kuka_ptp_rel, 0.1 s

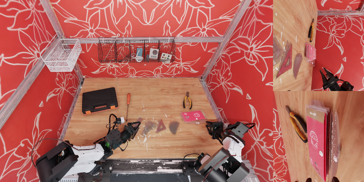R joints -50 59 27 -27 -43 43, 229 -404 92, 78 14 -61, -61 -8 -79, 24. L joints -51 67 6 51 -1 -88, 204 54 131, 64 -75 -16, 8 -14 99, 59. Camera -133 58 875, 64 0 -77, 0 -100 -1

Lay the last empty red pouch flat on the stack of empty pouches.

R: PTP_REL {A1 -0.42, A2 -0.40, A3 0.74, A4 -0.51, A5 -0.17, A6 -0.10}
R: GRIP(24.0)
L: GRIP(59.8)
